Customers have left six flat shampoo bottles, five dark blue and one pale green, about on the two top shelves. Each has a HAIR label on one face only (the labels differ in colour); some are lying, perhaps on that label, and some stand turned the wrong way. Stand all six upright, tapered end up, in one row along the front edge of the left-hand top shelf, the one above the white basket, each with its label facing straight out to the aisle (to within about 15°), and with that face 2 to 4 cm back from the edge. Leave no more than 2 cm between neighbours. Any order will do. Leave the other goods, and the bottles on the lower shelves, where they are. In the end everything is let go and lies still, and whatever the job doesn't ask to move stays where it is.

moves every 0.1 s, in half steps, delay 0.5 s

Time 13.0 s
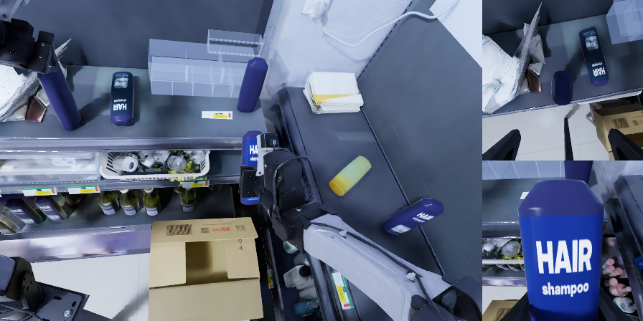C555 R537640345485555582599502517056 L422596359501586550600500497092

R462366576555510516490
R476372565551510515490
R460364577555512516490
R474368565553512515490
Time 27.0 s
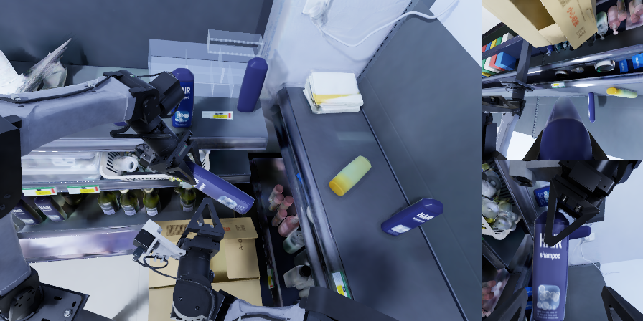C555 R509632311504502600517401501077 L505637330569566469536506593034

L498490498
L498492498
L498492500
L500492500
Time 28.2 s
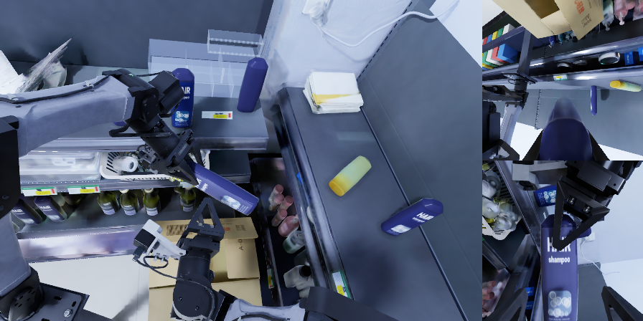C555 R509632311504502600517402501077 L506634328571562467537507593034

R501508549503500497509
R501510566505500497505
R496514571505498493500
R485514559503494493500
R480510539503494493500
R479508534501494494500
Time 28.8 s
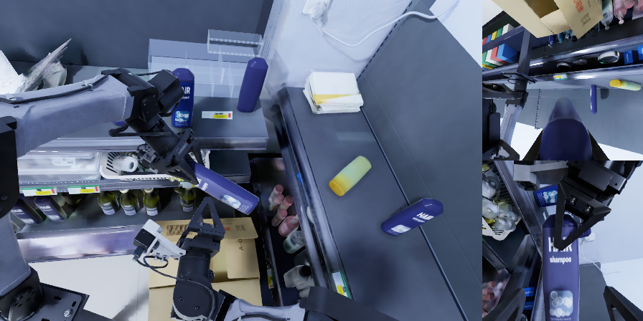C555 R509632312504501600519402500085 L506634328571562467537507593034

R483512533500494492500
R488514536498496492500
R487518534498498490500
R485520532498498490500
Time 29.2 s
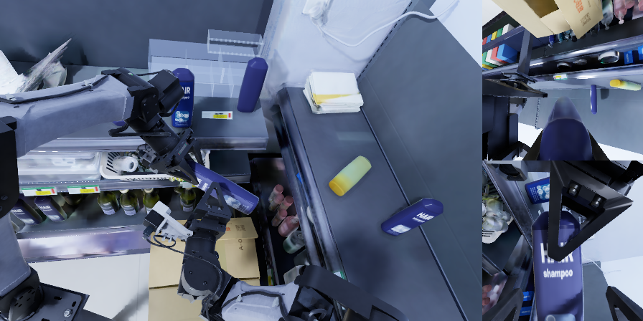C555 R511632321505499600520402498086 L506634328571562467537507593034

R484522530497496488500
R489524531495496489500
R488522527495498489500
R486524522495498489500
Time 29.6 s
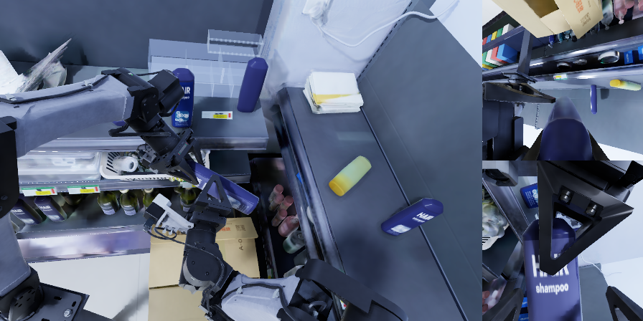C555 R511631324505498600521402497086 L506634328571562467537507593034

R486524518495498489500
R487524515495498489500
R489524515495498489500
R489524515495498489500
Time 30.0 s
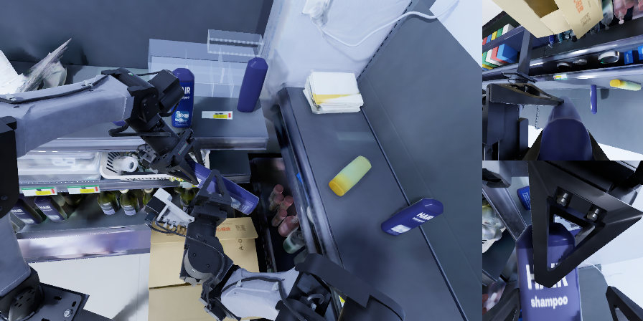C555 R511631327504497600521402497086 L506634328571562467537507593034

R491522512495498489500
R493516506498498490500
R497508503
hold
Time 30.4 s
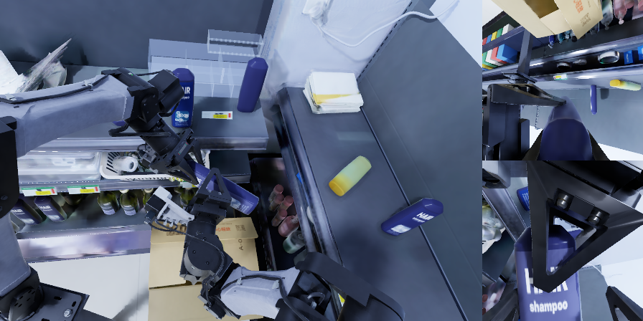C555 R510631327504498600521402497086 L506634328571562467537507593034

hold
R502496500
R502496500
R502496500
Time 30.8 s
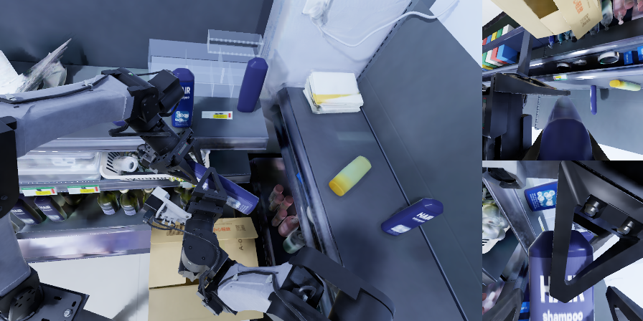C555 R509634329503499600516401499086 L506634328571562467537507593034

R502496500
R502496500
R502496500
hold
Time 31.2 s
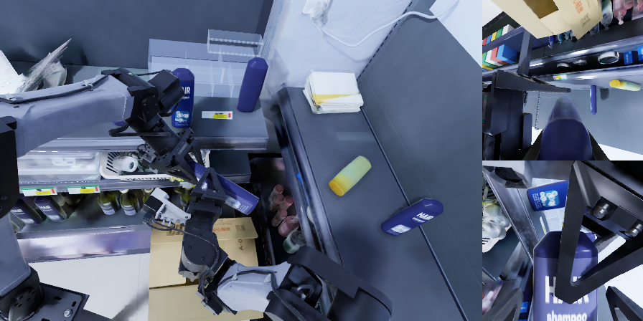C555 R509634329502499600515401499086 L506634328571562467537507593034

hold
hold
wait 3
R500500500498502500460
R500502500498502500460
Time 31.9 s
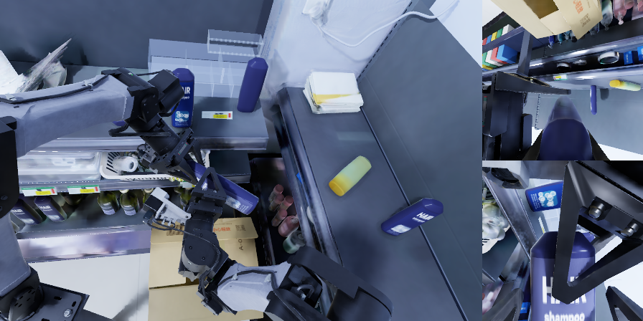C555 R509634329502499600516401498086 L506634328571562467537507593034

R500500500498502500460
R500498500500500502460
R500498500500500502460
R500498500500500502460
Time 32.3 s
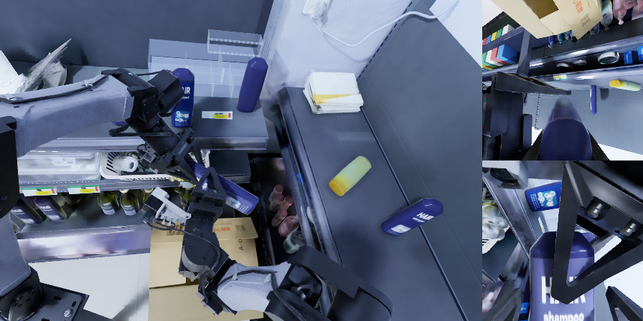C555 R509634329502499600516401498067 L506634328571562467537507593034

hold
hold
L500502500500500500530
L500502500500500500530
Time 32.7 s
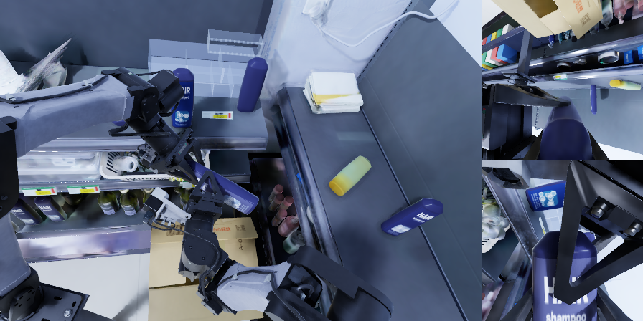C555 R509634329502499600516401499056 L506634328571562467537507593034

L500502500500500502526
R500494500 L497506503
R500492500 L497506503
R500492500 L497506503
R500492500 L476490514
R500492500 L456472522
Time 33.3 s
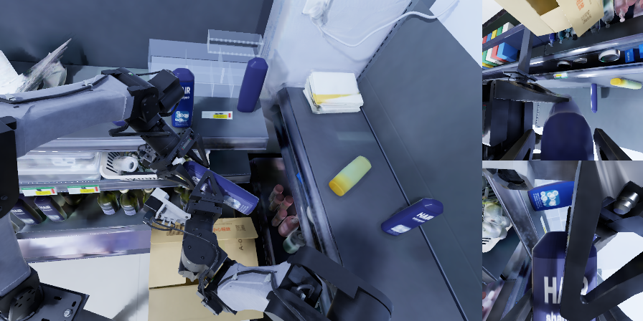C555 R509635329502500600515401500056 L507633328572561466538507592063

R500492500 L434460525503500505500
R500492500 L417462523502500508500
R500494500 L422476508498502511500
R500496500 L419486496509508514500
L412494492523512519500
